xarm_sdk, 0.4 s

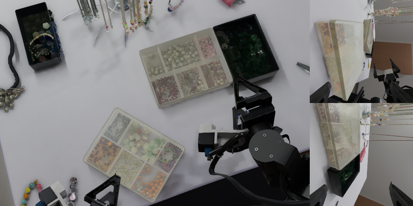R 283 -191 119, 90 -17 -40, 39 -8 92, 91. L 255 113 80, 50 -81 -31, 14 -27 95, 90. Camera 163 70 1007, 21 -12 -97, -51 -86 0
right.set_servo_cartesian([282.6, -191.4, 119.0, 113.4, -0.7, 79.3])
right.set_gripper_position(846)
left.set_servo_cartesian([255.1, 112.5, 79.8, 107.9, -1.3, 31.5])
left.set_gripper_position(836)

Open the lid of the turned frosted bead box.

right.set_servo_cartesian([275.6, -204.1, 119.8, 110.6, 0.5, 78.9])
right.set_gripper_position(843)
left.set_servo_cartesian([250.1, 111.7, 74.3, 104.9, 0.9, 30.7])
left.set_gripper_position(839)
